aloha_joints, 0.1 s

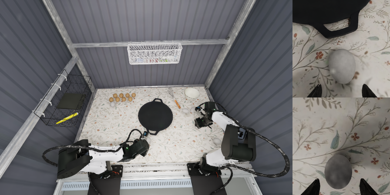R joints -11 87 49 -39 -4 -24, 288 -352 55, 24 2 -97, 22 -97 4, 55. L joints -69 74 22 -2 -21 -30, 157 63 39, 53 -38 -75, -54 -84 4, 56. Camera -132 45 890, 64 0 -77, -2 -100 -2
[-1.203, 1.300, 0.382, -0.027, -0.367, -0.527, 0.60, -0.197, 1.510, 0.861, -0.686, -0.062, -0.423, 0.59]

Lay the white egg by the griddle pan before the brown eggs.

[-1.172, 1.520, 0.544, -0.058, -0.408, -0.598, 0.60, -0.186, 1.634, 0.894, -0.680, -0.051, -0.387, 0.60]
